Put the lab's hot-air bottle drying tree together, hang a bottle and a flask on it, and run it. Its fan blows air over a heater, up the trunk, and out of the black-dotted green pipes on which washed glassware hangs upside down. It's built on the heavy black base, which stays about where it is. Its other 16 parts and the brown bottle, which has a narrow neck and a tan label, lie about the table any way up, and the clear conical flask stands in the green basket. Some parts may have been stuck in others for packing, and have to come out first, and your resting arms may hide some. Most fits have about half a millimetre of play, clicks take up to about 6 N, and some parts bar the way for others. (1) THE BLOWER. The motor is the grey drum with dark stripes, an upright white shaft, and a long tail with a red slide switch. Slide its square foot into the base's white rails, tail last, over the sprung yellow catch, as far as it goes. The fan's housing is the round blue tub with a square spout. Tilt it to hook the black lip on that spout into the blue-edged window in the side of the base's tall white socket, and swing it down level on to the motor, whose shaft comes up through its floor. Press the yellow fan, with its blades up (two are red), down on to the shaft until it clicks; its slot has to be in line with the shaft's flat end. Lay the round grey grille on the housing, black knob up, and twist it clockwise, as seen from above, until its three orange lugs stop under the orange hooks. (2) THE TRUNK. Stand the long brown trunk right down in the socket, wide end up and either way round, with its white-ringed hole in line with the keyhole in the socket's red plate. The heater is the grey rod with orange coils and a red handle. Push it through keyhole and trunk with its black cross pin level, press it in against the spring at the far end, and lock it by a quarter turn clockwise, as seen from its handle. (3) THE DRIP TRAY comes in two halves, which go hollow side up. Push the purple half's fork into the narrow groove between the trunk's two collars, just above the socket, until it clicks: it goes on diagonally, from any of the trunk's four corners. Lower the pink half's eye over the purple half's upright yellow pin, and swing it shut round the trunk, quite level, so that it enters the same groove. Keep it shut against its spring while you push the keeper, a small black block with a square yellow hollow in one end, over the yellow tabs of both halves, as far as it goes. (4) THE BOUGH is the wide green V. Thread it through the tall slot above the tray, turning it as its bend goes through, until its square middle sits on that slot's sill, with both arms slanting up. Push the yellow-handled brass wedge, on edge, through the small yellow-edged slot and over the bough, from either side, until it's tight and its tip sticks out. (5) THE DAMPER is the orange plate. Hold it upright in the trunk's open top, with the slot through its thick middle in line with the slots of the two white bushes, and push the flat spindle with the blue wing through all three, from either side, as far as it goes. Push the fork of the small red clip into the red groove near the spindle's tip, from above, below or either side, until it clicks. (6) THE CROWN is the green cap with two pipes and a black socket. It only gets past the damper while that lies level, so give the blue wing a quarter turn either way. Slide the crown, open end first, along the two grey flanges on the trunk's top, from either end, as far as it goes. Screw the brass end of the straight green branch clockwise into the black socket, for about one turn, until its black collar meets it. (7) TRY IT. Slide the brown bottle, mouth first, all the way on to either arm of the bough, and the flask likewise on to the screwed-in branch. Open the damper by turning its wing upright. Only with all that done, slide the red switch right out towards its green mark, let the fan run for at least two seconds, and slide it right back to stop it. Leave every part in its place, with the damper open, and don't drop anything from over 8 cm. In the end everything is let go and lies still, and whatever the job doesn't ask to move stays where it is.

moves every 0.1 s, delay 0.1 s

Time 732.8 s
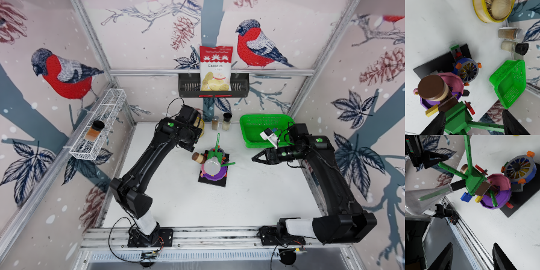C550 R556650348418556514555568548046 L493654379527585545536448577057

L504509533492487494487
L503515533492488495488
L503521537492487496493
L503531535491489497491
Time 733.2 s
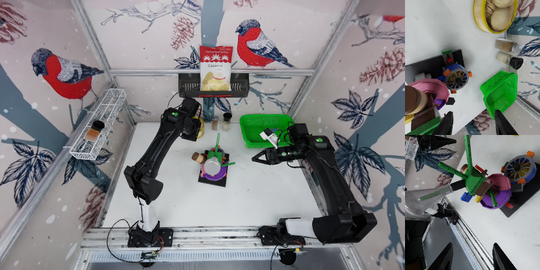C550 R556650348418556514555568548046 L493656391525586544523450584045

L503538530490490498491
L502540527490491498500
L503529520492493498500
L504531516492495498500
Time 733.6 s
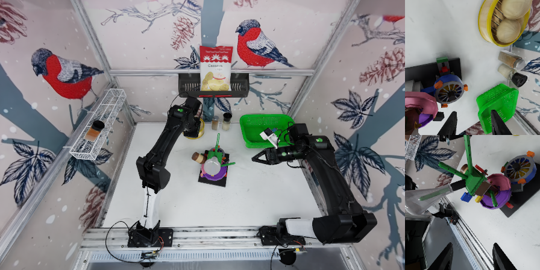C550 R556650348418556514555568548046 L492668400520590539515458590037

L505536513490497497500
L506544513488498497500
L505537511490498497500
L507540505488500496500
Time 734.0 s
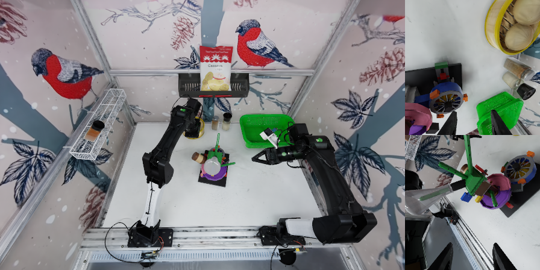C550 R556650348418556514555568548046 L492678404519593531513466593037

L509541500487502495500
L511544499486502494500
L512550495483504492500
L513549491482506490500
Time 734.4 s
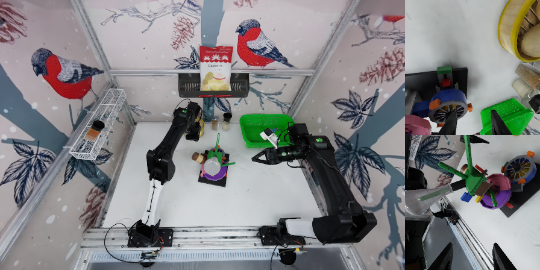C550 R556650348418556514555568548046 L493688404523595522512475596037

L513542488483506490500
L514534487485507489500
L515528486486507488500
L515525485487506489500
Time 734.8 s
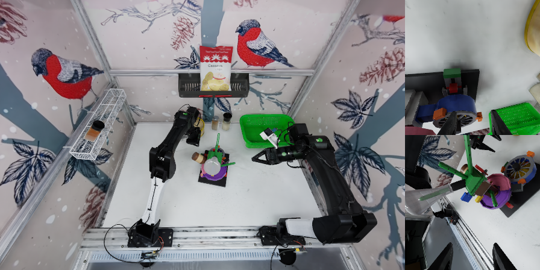C550 R556650348418556514555568548046 L495696402532594509515486598037

L512522487489505491500
L511521487489504491500
L511518488490504491500
L510517489490504491500
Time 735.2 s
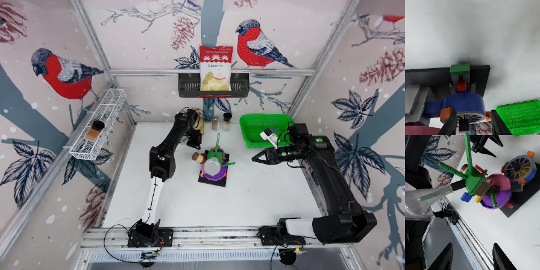C550 R556650348418556514555568548046 L497699399539592500517492598037

L510517490491504491500
L510518489490504491500
L509517490491503493500
L508514492493502495500
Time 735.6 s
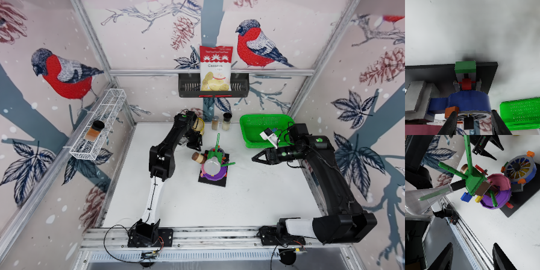C550 R556650348418556514555568548046 L499700397545589495520496598037

L506513493494502496500
L506512495495501497500
L506510496496501497500
L505510497496501497500
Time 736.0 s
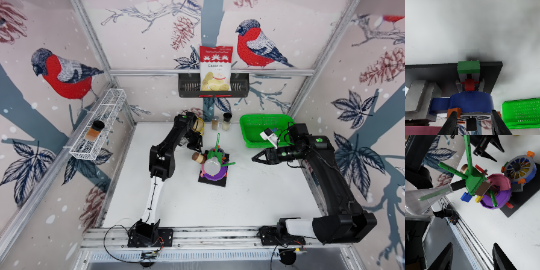C550 R556650348418556514555568548046 L499701396546588493520497598037

L504509497496501498500
L503508498497501499500
L502504499
L501498499
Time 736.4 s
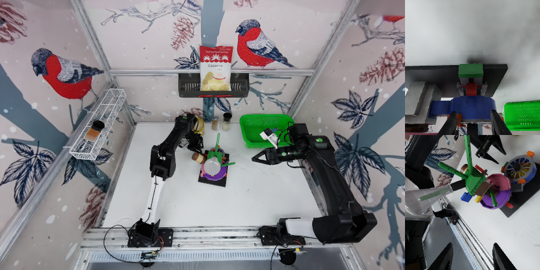C550 R556650348418556514555568548046 L500705395547588490521500598037

L501495500
L500495500
L500496500
L500498499
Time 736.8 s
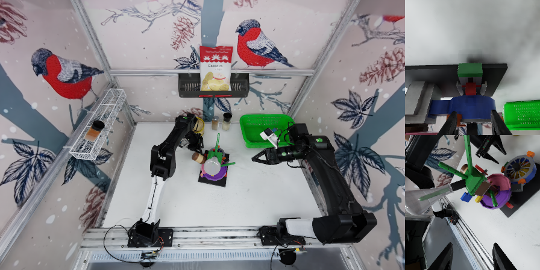C550 R556650348418556514555568548046 L500704395547587490521500598037

hold
hold
hold
hold
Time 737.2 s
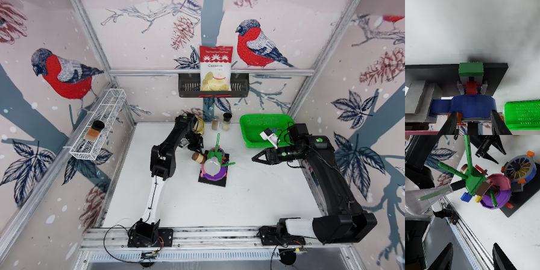C550 R556650348418556514555568548046 L500704395547588489521501598037

L502505499
L505510498500499500500
L507515498
L508514499502498500500
L510510501503498500500
L511507502504497500500
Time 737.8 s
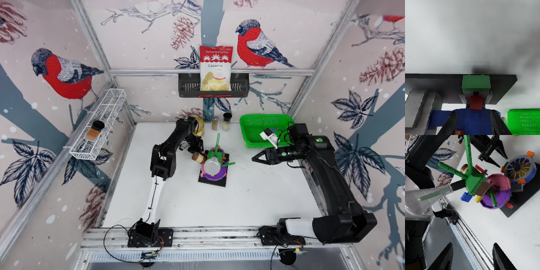C550 R556650348418556514555568548046 L501712393546588486521505598037

L510500505505497500500
L507498505505497500500
L506496505505498500500
L505497503505498500500
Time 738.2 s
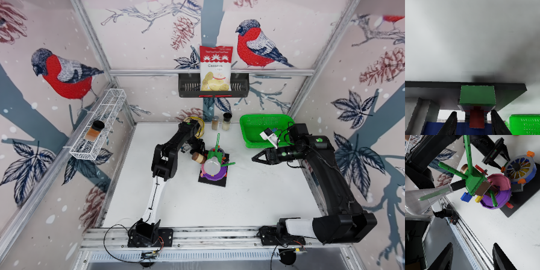C550 R556650348418556514555568548046 L503715393546588487520504598037

L506497503504498500500
L506498502504498500500
L505498502503498500500
L503497501503499501500
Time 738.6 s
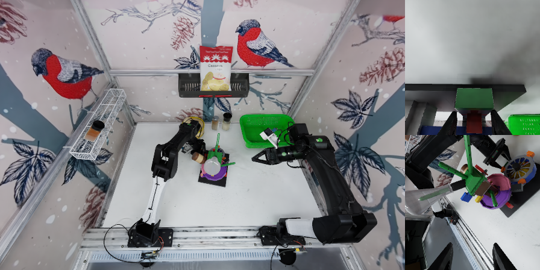C550 R556650348418556514555568548046 L504716393547588489520502598037

L502494502503499500500
L501493502503498500500
L501493502503498500500
L501493501
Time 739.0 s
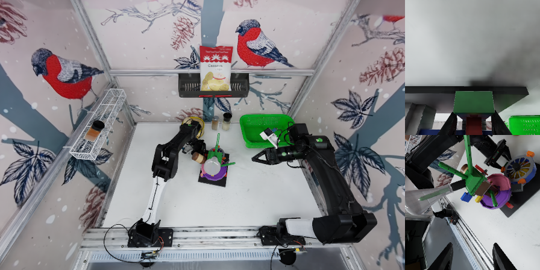C550 R556650348418556514555568548046 L504717393547588489519502598037

L501491502
L501490502
L501493502
hold
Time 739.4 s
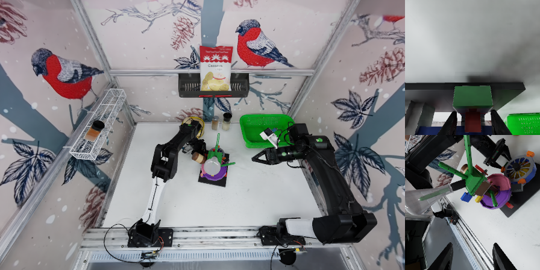C550 R556650348418556514555568548046 L505714394547588492518499598037

L500503499
L500504498
L500502499
hold
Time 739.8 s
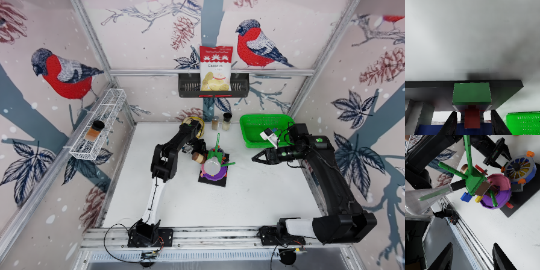C550 R556650348418556514555568548046 L505715394547588492518499598037

hold
hold
L500501500499501500464
L500501500499501500464
L500501500499501500485
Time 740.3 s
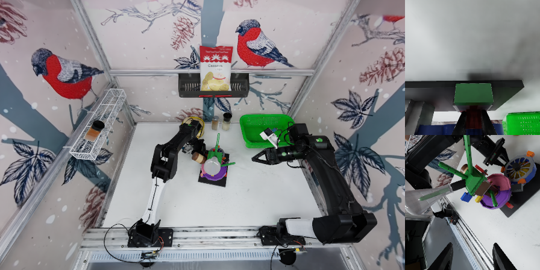C550 R556650348418556514555568548046 L505714394547588492518499598015

L500501500499500500486
L500501500499500500486
hold
hold
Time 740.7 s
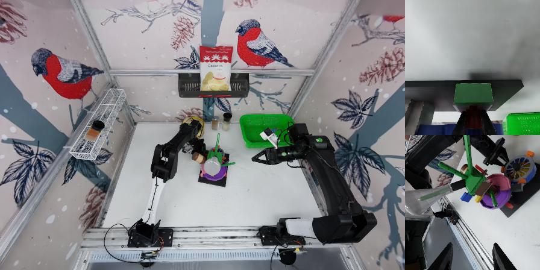C550 R556650348418556514555568548046 L505714394546588492518499598015

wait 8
L498501500
L495501501
L493501501
L491501501
L489500502
L486500502
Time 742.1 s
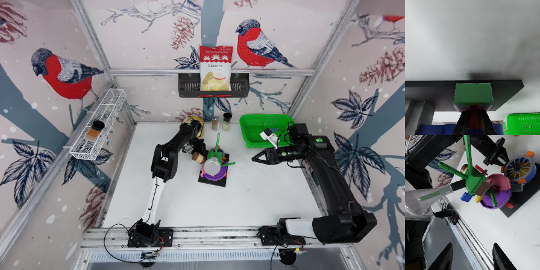C550 R556650348418556514555568548046 L505714394547588491519500598015

L486500502
L487500501
L489499501
L490500501
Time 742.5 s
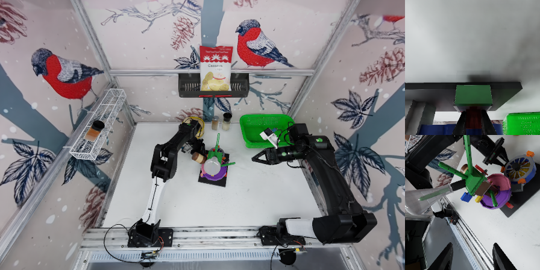C550 R556650348418556514555568548046 L504715394547588491519500598015

L490500501
L490500501
L491500500
L494500500
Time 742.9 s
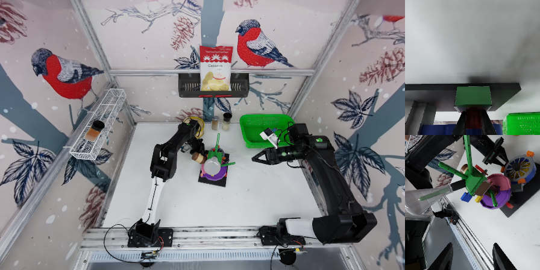C550 R556650348418556514555568548046 L502715394547588491519500598015

L496500499
L498500499
hold
hold
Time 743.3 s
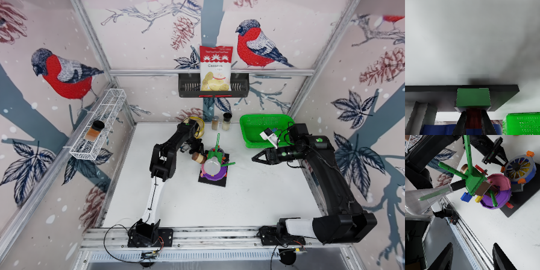C550 R556650348418556514555568548046 L502715394547588491519500598015

hold
hold
hold
hold
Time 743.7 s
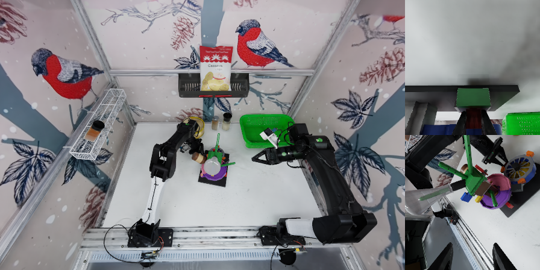C550 R556650348418556514555568548046 L502715394548587491519500598015

hold
hold
hold
hold
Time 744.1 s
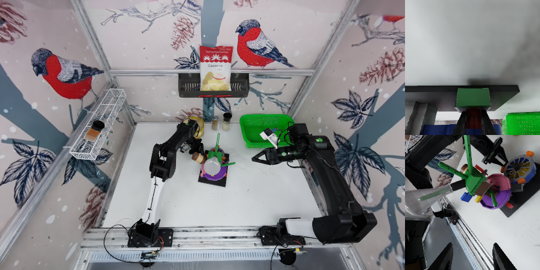C550 R556650348418556514555568548046 L502715394548587491519500598015

hold
hold
hold
hold
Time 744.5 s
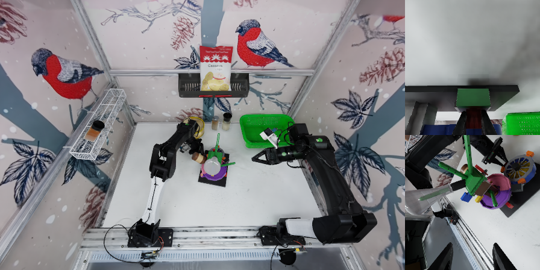C550 R556650348418556514555568548046 L501715394547588491519500598015

hold
hold
hold
hold
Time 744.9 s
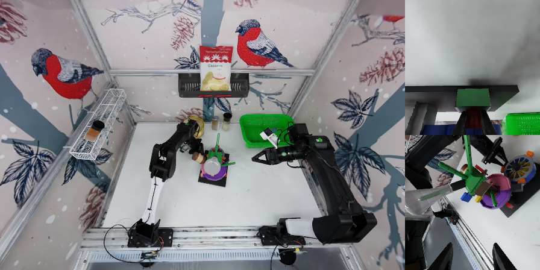C550 R556650348418556514555568548046 L501715394547588491519500598015

hold
hold
hold
hold
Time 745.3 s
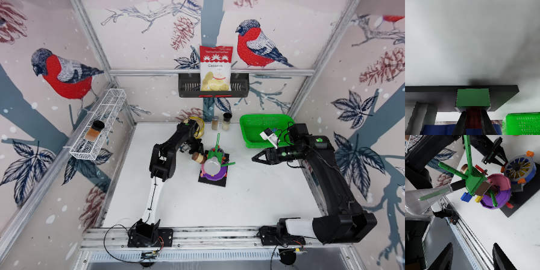C550 R556650348418556514555568548046 L501714394547588491519500598015

hold
hold
hold
hold
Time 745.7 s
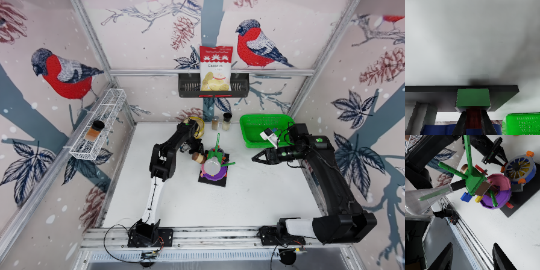C550 R556650348418556514555568548046 L501714394547588491519500598015

hold
hold
hold
hold
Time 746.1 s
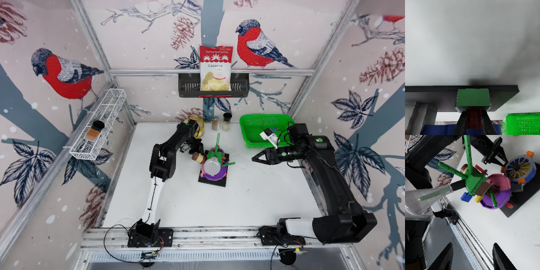C550 R556650348418556514555568548046 L501714394547588491519500598015

hold
hold
hold
hold
